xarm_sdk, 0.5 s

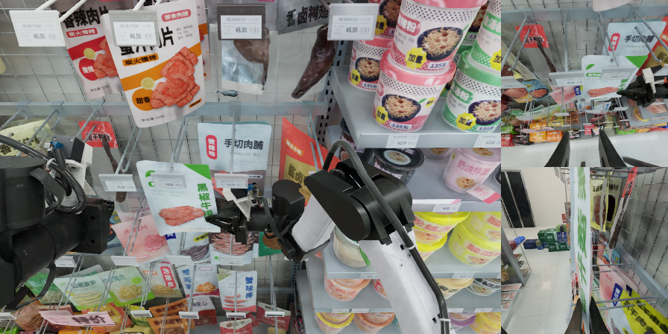R 368 103 1306, 11 99 -5, 99 -11 -2, 4. L 218 242 1523, 84 -7 -54, -9 -100 0, 25. Camera -104 13 1908, 73 0 -68, 0 -100 0
right.set_servo_cartesian([368.0, 103.5, 1305.5, -164.0, -86.8, 67.6])
right.set_gripper_position(41)
left.set_servo_cartesian([217.7, 241.7, 1522.6, -179.7, -57.3, -5.5])
left.set_gripper_position(231)

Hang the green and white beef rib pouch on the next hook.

right.set_servo_cartesian([374.0, 101.6, 1299.5, -167.5, -86.5, 71.9])
right.set_gripper_position(0)
left.set_gripper_position(234)
